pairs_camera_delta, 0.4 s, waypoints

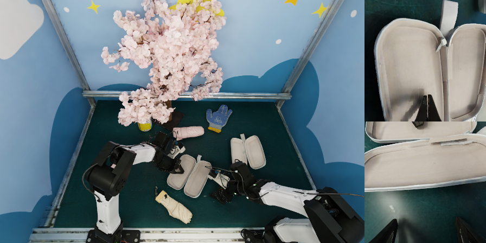R 149 299 890, -59 27 76, 49 -64 60, 79. L -4 235 931, 67 53 52, 64 -5 -77, 0. Camera 891, 3 -63 -78

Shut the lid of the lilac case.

R: position x=-2 y=+0 z=-2 grip=+1 | L: position x=-7 y=+7 z=+7 rotation rx=-0.7 ry=-3.8 rz=+1.9
